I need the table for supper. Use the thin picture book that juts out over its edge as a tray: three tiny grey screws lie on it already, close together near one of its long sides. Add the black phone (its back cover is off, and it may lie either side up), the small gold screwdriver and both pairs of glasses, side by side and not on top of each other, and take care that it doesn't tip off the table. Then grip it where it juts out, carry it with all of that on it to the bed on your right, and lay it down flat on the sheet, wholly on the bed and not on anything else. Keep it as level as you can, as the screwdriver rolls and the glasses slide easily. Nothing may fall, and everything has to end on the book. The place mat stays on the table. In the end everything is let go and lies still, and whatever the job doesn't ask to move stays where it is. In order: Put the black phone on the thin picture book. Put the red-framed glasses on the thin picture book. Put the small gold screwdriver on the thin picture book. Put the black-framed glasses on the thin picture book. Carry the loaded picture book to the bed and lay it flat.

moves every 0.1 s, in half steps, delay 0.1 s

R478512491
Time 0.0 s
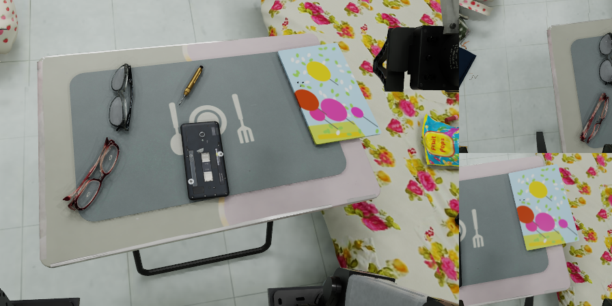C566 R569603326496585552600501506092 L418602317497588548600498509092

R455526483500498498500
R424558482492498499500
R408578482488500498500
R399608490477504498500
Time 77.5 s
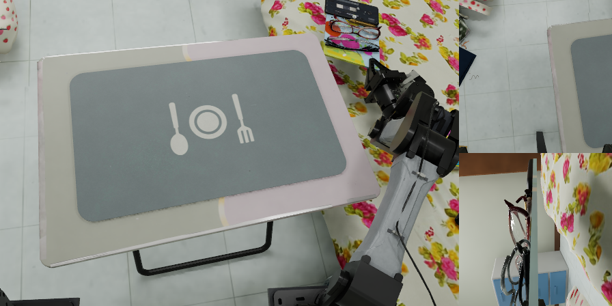C566 R616705406484511598496599488005 L418602317497588548600498509092

R497456509513494494496
R497456509513494494496
R498454511513494494496
R498454512513494494496
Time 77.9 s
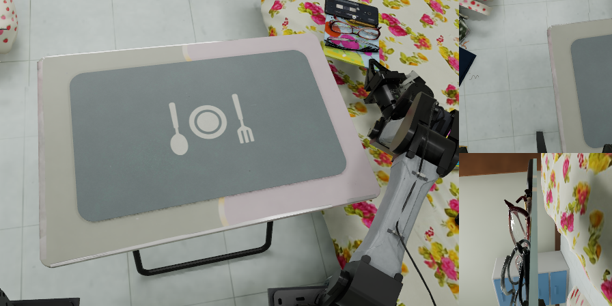C566 R616705406484511598496599488005 L418602317497588548600498509092

R498454512513494492496
R498454512513494492496
R498454512513494492496
R498454512513494492496
R498454512513494492496
R498454512513494492496
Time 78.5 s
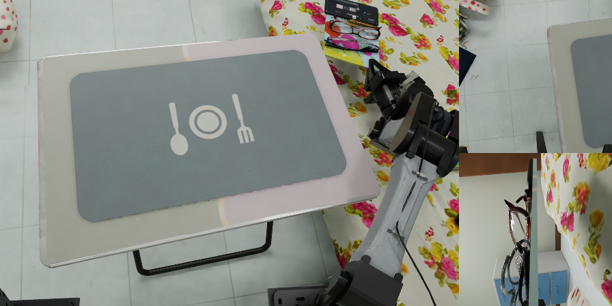C566 R616705406484511598496599489005 L418602317497588548600498509092

R498458511511494492496
R498462511509494494496
R500464510509494494496
R500464510507496495496
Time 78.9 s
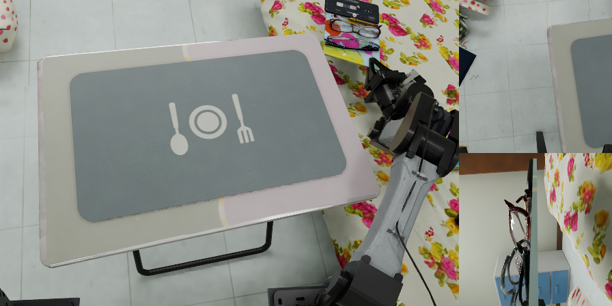C566 R615704406483509598497599490005 L418602317497588548600498509092

R502466510507496495496
R502466512507496495496
R502466512507496495496
R502466512507496495496
R502466512507496495496
R502466512507496495496
R504466512507498495496
R506468511507498495496
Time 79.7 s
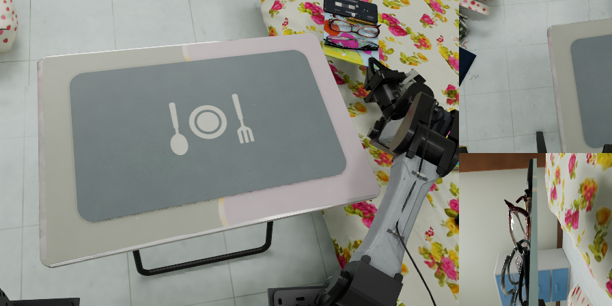C566 R615704406482509598497600491005 L418602317497588548600498509092

R506470509507500495496
R506472509505500495496
R505474507505500495496
R505474507505500495496
R508470513505502495496
R513468516507504495496
R517464520507504495496
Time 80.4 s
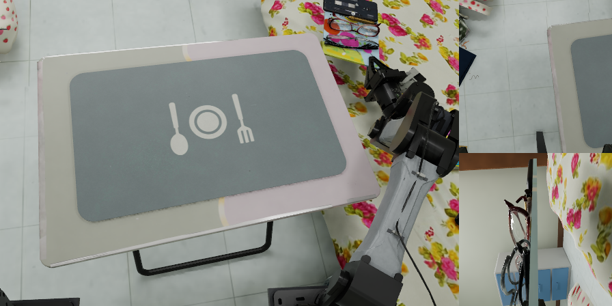C566 R615703406482508598497600492005 L418602317497588548600498509092

R520464521507506495496
R520470521505508495496
R522474521505508495496
R519478517506508497496
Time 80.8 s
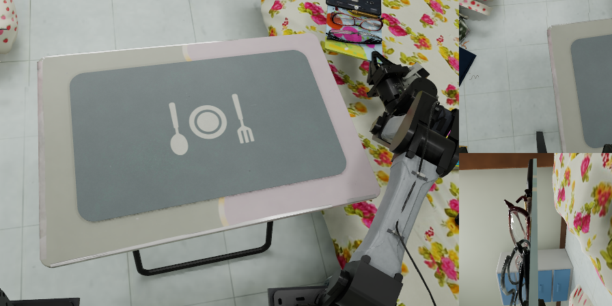C566 R616700409482506598499600494005 L418602317497588548600498509092

R523482515504510497496
R524494512502514498496
R524498512500514498496
R527500514502516500496
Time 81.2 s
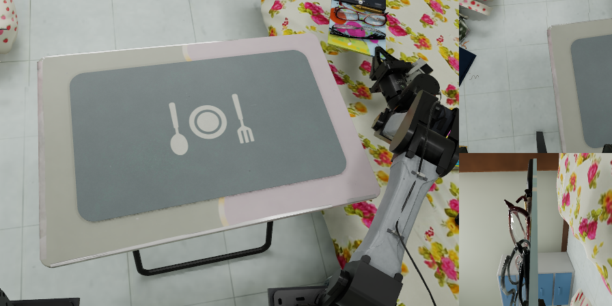C566 R618698410484504599500600495005 L418602317497588548600498509092

R527504514500518500496
R524510512500516500496
R524520510498518500496
R526526508496518503496
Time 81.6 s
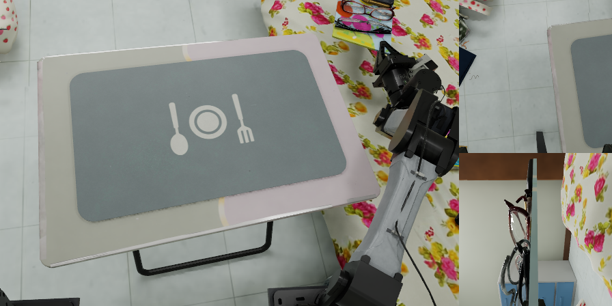C566 R620695413489502599501600498005 L418602317497588548600498509092

R525530506496518503496
R525530506496518503496
R525528506496518503496
R525526506496516503496
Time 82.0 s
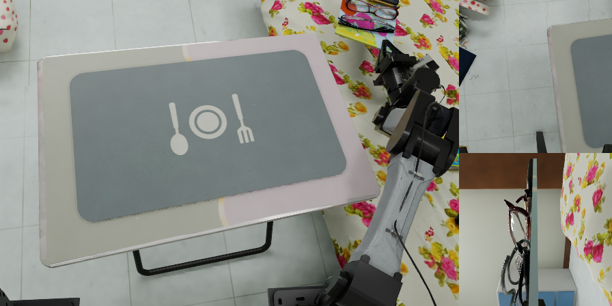C566 R622696414494503600501600497005 L418602317497588548600498509092

R525524506498516502496
R525524506498518502496
R523526504496518503496
R523526506496518503496
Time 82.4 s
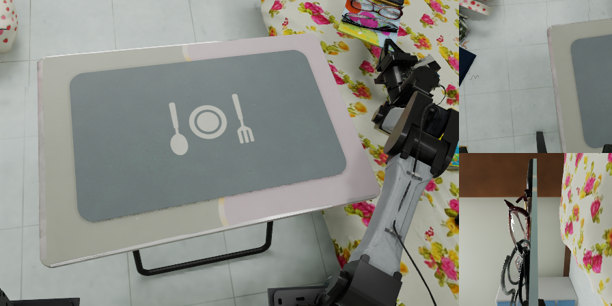C566 R625697416500503600501600497005 L418602317497588548600498509092

R525526506496518503496
R525524506498516502496
R525524504498516502496
R525526504498518502496
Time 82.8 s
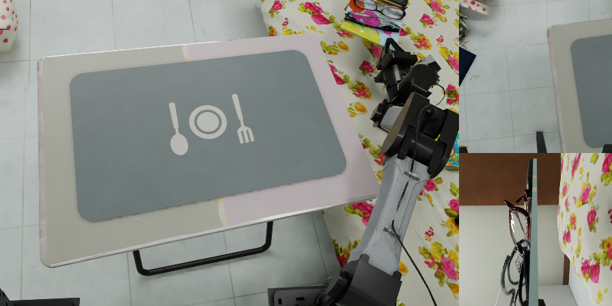C566 R627698417504503600501600497005 L418602317497588548600498509092

R523526504498516502496
R523530502498516502496
R521532503498514502496
R518532501499514504496
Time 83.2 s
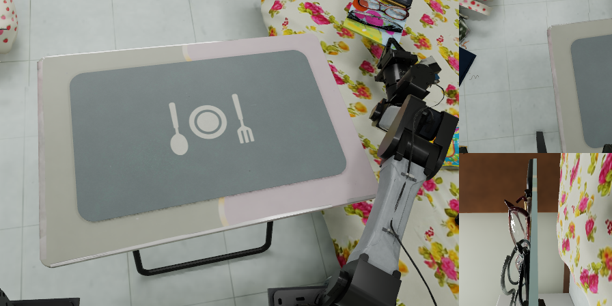C566 R628699419508503600501600497005 L418602317497588548600498509092

R516532499499512504496
R514534498499510504496
R514532498498510502496
R512532496498508502496
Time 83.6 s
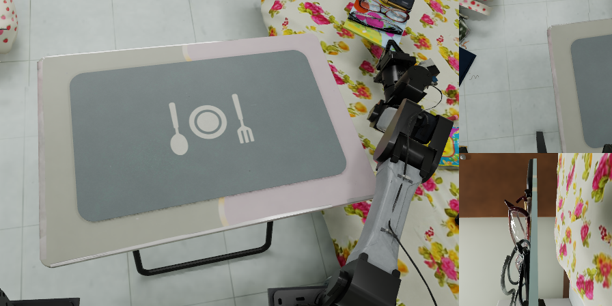C566 R630703419511503599501600497005 L418602317497588548600498509092

R510534496498508502496
R510532496498508502496
R510532496498508502496
R510534496498506502496
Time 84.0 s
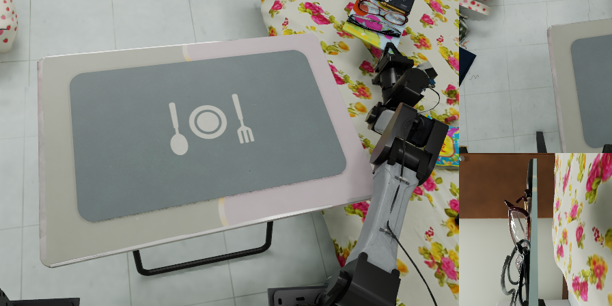C566 R630705419511504599500600496005 L418602317497588548600498509092

R510532496498506502496
R507532495498506502496
R507532495498506502496
R507530495498506502496
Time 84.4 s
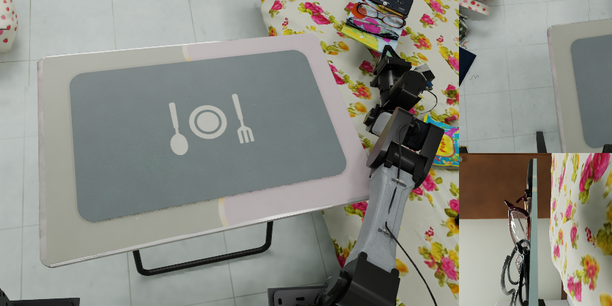C566 R630708419511504599500600496005 L418602317497588548600498509092

R507530495498506502496
R507532495498506502496
R507532495498506502496
R507532495498506502496
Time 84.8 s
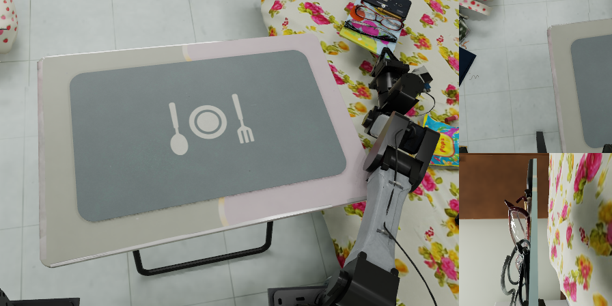C566 R630711419511504599500600496005 L418602317497588548600498509092

R507534495498506502496
R507530495498506502496
R507530493500506502496
R507530495500506502496
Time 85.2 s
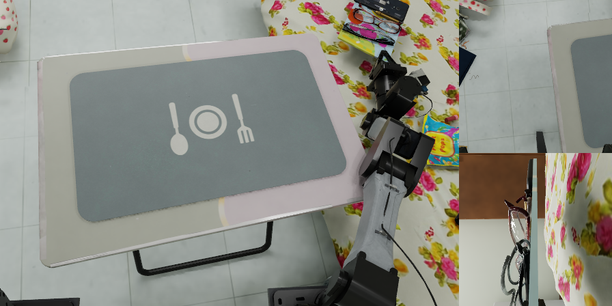C566 R630714419511504599500600496005 L418602317497588548600498509092

R507528495500506502496
R500500500500500500496
R500500500500500500496
R502496502
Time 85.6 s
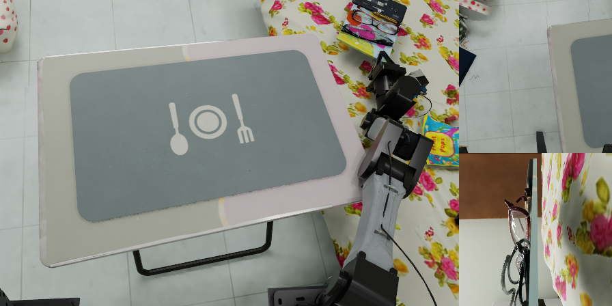C566 R630714419511506599499600494005 L418602317497588548600498509092

R502496502
R502496502
R504490501
R508484499502500498496
R510480498
R512474496504498497496
R512464498503498495496
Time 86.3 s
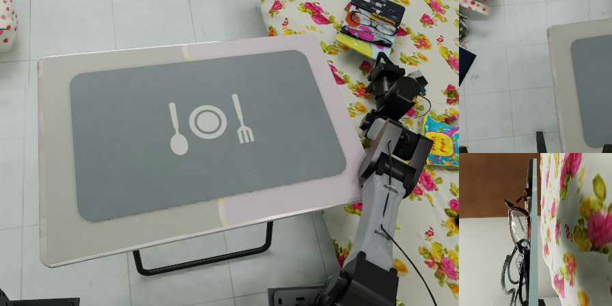C566 R629716419509507599499600493005 L418602317497588548600498509092

R517450503507498495496
R523440504507500493496
R530426507511500492496
R533422507511502490496
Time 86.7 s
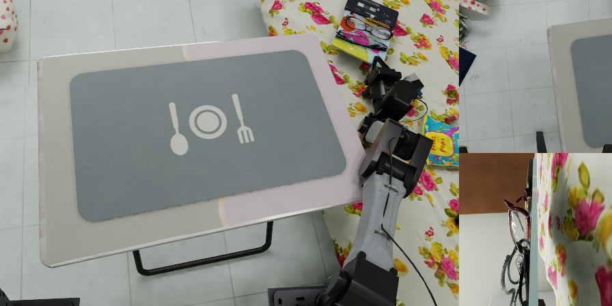C566 R627718418507508599498600492005 L418602317497588548600498509092

R535420507511502490496
R535426501509502491496
R532434495507502491496
R529440491507502491496
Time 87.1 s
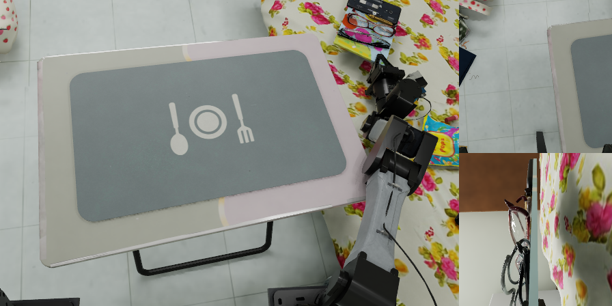C566 R628714417506507600500600493005 L418602317497588548600498509092

R527444490505502491496
R526446488505502493496
R527446490505502493496
R527442490505504493496
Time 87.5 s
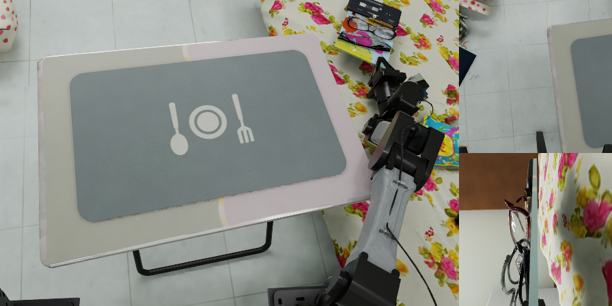C566 R628715414505508600500600492005 L418602317497588548600498509092

R529440489505504493496
R529440489507502493496
R529440489507502493496
R528444487505502493496
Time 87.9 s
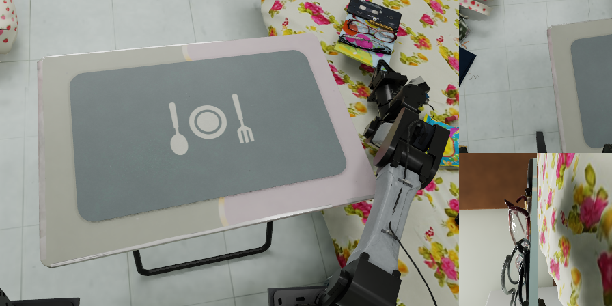C566 R628714412505509600500600491005 L418602317497588548600498509092

R526446488505502493496
R525450490505502493496
R525452490503502493496
R525454492503502493496
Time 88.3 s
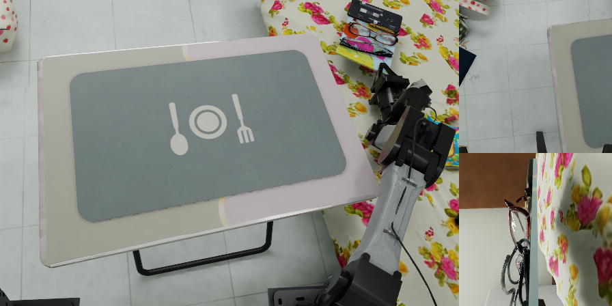C566 R628714409504510599500599490005 L418602317497588548600498509092

R526456496505502493496
R526460500505504493496
R526464500505504495496
R524470500503504495496
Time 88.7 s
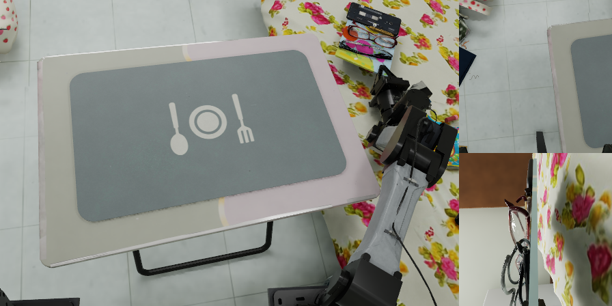C566 R628715408504511599500599489005 L418602317497588548600498509092

R524476500503504495496
R524480500
R524486498501504496496
R524486498
R526490500
R527492502501504496496
R526498500499504496496
R525510494497506496496
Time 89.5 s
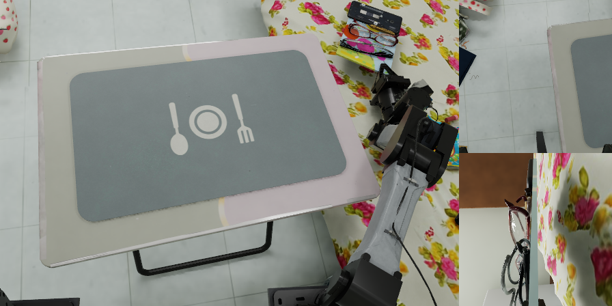C566 R629713410504511599501599489005 L418602317497588548600498509092

R523516490497506496496
R523520490498506498496
R522526488498506498496
R520530487496506499496
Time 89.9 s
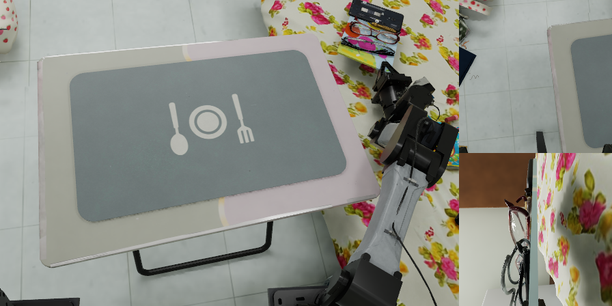C566 R629712410504510599502599490005 L418602317497588548600498509092

R520538483496506499496
R520542483496506501496
R520536485496506501496
R520536485496506501496
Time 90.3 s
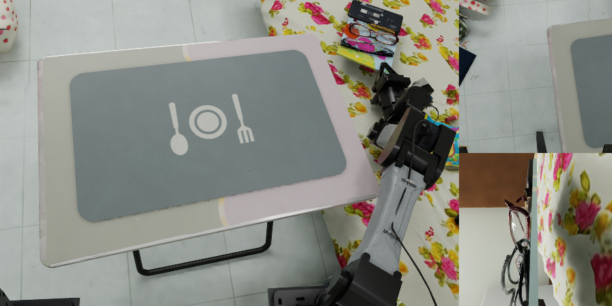C566 R629715410504511599502599489005 L418602317497588548600498509092

R520534487496506499496
R520530487498506498496
R520532485498506498496
R520536485496506501496
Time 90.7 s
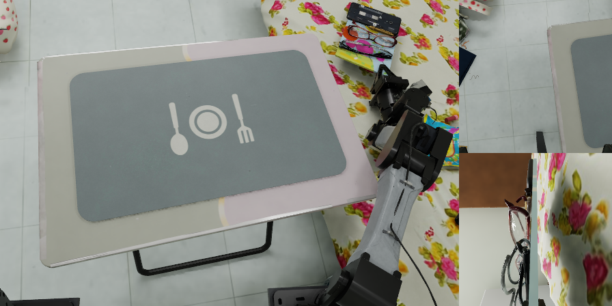C566 R629717410504511599502599489005 L418602317497588548600498509092

R520532485496506501496
R520528485496506501496
R516528483496506501496
R512532484496506503496
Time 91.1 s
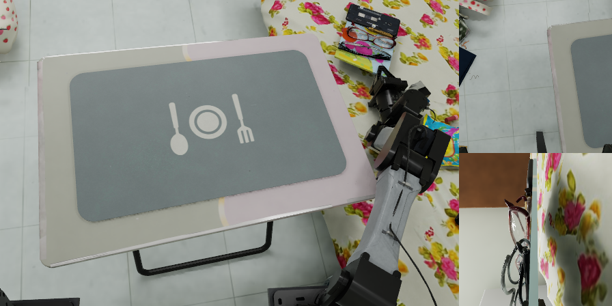C566 R629718410504511599502599489005 L418602317497588548600498509092

R507536483495508505496
R503540481495508505496
R499546480493508507496
R497548478493508507496
R499548478491508507496
R500548478491508507496
R499548478491508507496
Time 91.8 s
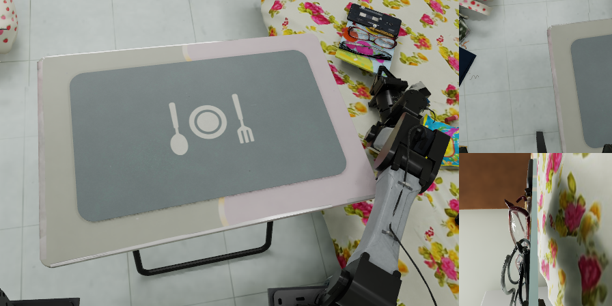C566 R629718410505511599501599489005 L418602317497588548600498509092

R499548478491508507496
R499548478491506507496
R497548478491506507496
R497548478491506506496
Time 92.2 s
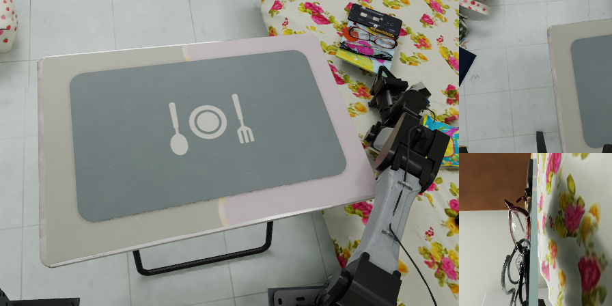C566 R630718410506511599501599489005 L418602317497588548600498509092

R497548478491506506496
R499548478491506506496
R497548478491506506496
R497548478491506506496
R497548478491506506496
R497548478491506507496
R497548478491506507496
R497548478491504507496
R497548478491504506496
R495548481491504506496
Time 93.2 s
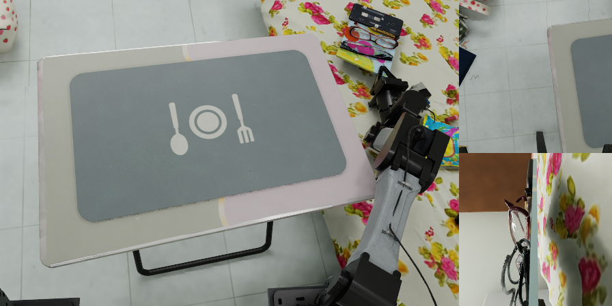C566 R630718410507510599501599490005 L418602317497588548600498509092

R497548478491504506496
R495548479491504506496
R495548479491504506496
R495548481491504506496
R495548481491502506496
R495548481491502506496
R495548481491502506496
R495548481491502506496
R500528488492502501496
R503506495493502497496
R504510497489502498496
R504512497488502498496
R504514499486502498496
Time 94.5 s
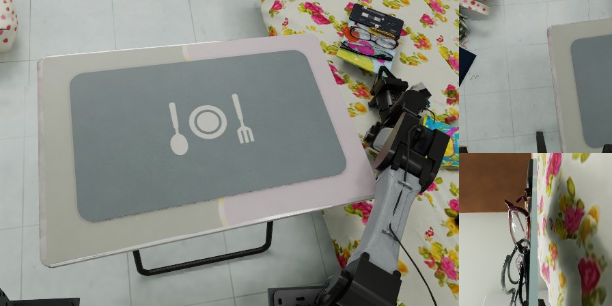C566 R630718410507512599501599488005 L418602317497588548600498509092

R504514499484502499496
R504514499484502499496
R504512497485502496496
R504512497483502497514
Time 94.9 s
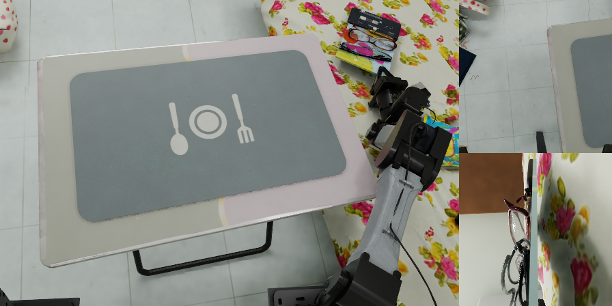C566 R630719410507516598500599484005 L418602317497588548600498509092

R504514499481502497507
R502514500481502497518
R502514500481502497511
R507502505483502495521
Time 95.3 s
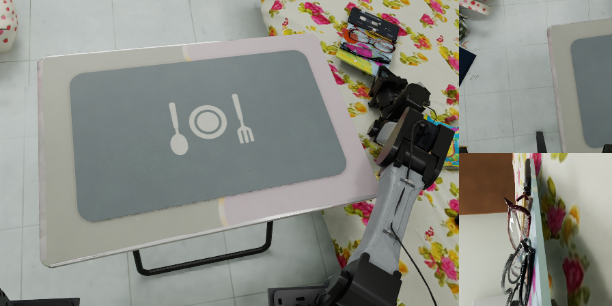C566 R630721411507523597500597477025 L418602317497588548600498509092

R510490511487502494515
R506502499485502496517
R502514488484502499511
R503506467489500498505
